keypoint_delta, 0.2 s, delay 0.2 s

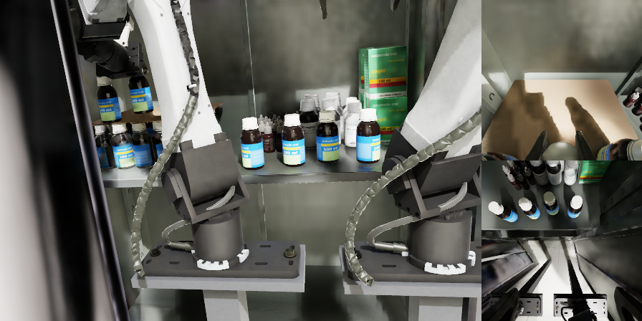R 174 -41 580, 8 89 45, 99 -1 -16, 93. L -240 29 887, 21 36 91, 98 -3 -21, 28. Camera 248, -3 29 96, 100 10 0

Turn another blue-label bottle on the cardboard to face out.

R500500500 L500505498500498498523497498
